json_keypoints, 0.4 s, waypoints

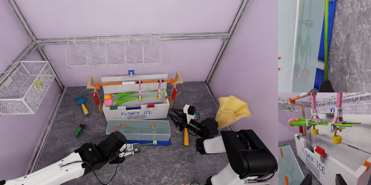R 344 -177 187, 62 78 9, 78 -62 0, 35. L 205 83 115, 48 -31 -82, -87 -8 -48, 2. Camera -62 11 809, 67 -3 -74, -5 -100 -1
{"right": {"points": [269.8, -270.4, 175.6, 322.6, -159.6, 186.6, 365.9, -194.2, 186.8]}, "left": {"points": [147.7, 120.2, 213.9, 195.7, 82.4, 110.0, 215.1, 84.1, 120.8]}}

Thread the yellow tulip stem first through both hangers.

{"right": {"points": [269.8, -270.2, 175.8, 322.1, -159.1, 186.8, 366.2, -194.2, 187.0]}, "left": {"points": [171.4, 150.1, 237.3, 252.2, 113.7, 155.8, 265.6, 116.3, 170.4]}}
